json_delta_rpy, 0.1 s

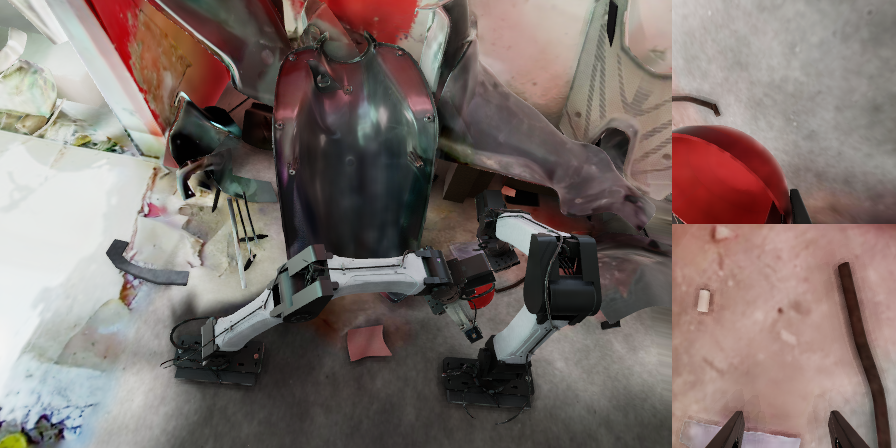R 301 -375 34, 13 -46 -88, -95 -31 2, 58. L 158 -226 86, 19 -40 -90, -40 80 -44, 6. Camera -198 40 990, 51 2 -86, 8 -100 2

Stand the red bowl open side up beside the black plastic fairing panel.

{"right": {"position": {"x": 13.3, "y": -4.8, "z": -0.7}, "rotation": {"roll": -2.2, "pitch": -0.8, "yaw": 0.0}, "grip": 0.55}, "left": {"position": {"x": 3.0, "y": 3.6, "z": -7.0}, "rotation": {"roll": 2.8, "pitch": 1.3, "yaw": 0.7}, "grip": 0.01}}
